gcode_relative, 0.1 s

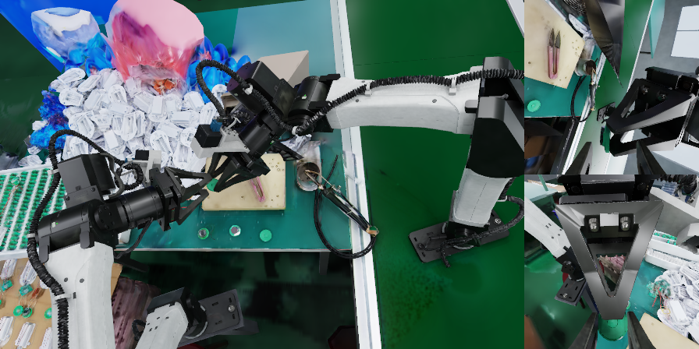R 189 147 246, -27 87 -41, 96 29 -2, 27. L 183 171 252, 28 -84 -47, 15 -45 88, 40. Camera -105 58 755, 48 1 -88, -27 -95 -15

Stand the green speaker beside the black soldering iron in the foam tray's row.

T1 G91 G1 X0.0 Y0.0 Z0.0 A0.0 B0.0 C0.0 S22.4
T2 G91 G1 X0.0 Y0.0 Z0.0 A0.0 B0.0 C0.0 S39.8
